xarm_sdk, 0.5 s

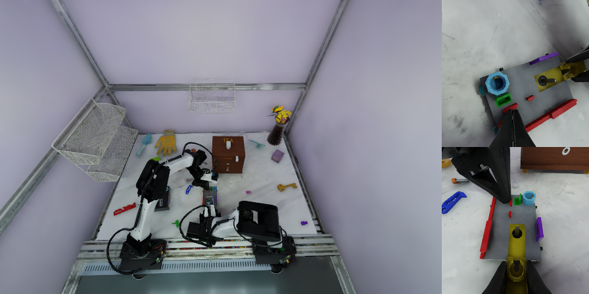R 176 -5 26, 81 1 -58, 2 -100 1, 21. L 291 19 27, -39 -42 -82, -91 33 27, 1. Camera -109 -49 904, 63 -2 -78, -3 -100 0
right.set_servo_cartesian([176.2, -4.9, 26.3, 179.3, -54.5, 1.8])
right.set_gripper_position(186)
left.set_servo_cartesian([291.3, 18.9, 26.7, 161.9, -30.6, -100.5])
left.set_gripper_position(7)

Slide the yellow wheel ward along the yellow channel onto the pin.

right.set_servo_cartesian([180.5, -5.1, 26.0, 180.6, -54.5, 0.3])
right.set_gripper_position(131)
left.set_servo_cartesian([289.9, 31.9, -0.5, 160.5, -26.1, -100.3])
left.set_gripper_position(17)
